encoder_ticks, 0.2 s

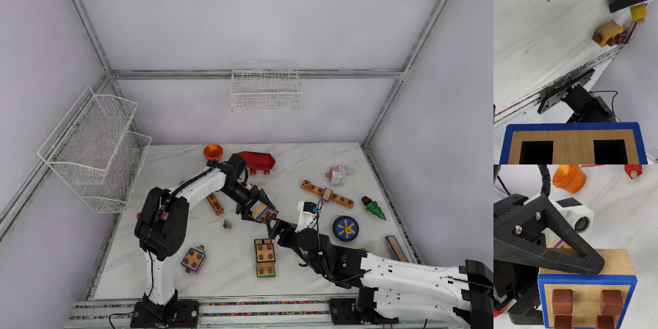R joints 64 60 29 6 31 60, 220 -44 187, 79 48 -37, 12 -72 -68, 87. L joints -29 112 86 -56 58 -48, 267 -11 157, -37 -77 -52, 38 -63 68, 63. Camera -127 62 878, 65 -1 -76, -2 -100 0
2778,2734,2381,2121,2397,2735,87,1719,3322,3032,1409,2713,1502,63

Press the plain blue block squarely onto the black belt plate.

2778,2734,2381,2121,2397,2735,88,1718,3312,3031,1419,2720,1498,22
